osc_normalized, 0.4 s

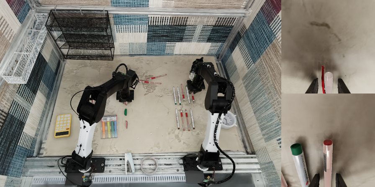R 435 -325 14, -4 0 -100, 0 -100 0, 24. L 368 104 16, -1 0 -100, -1 -100 0, 28. Camera -142 30 980, 51 -2 -86, -2 -100 1

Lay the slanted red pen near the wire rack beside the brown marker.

[0.001, 0.000, 0.074, 0.000, -0.012, 0.000, 0.48, 0.019, -0.004, 0.123, -0.024, -0.033, 0.000, 0.41]
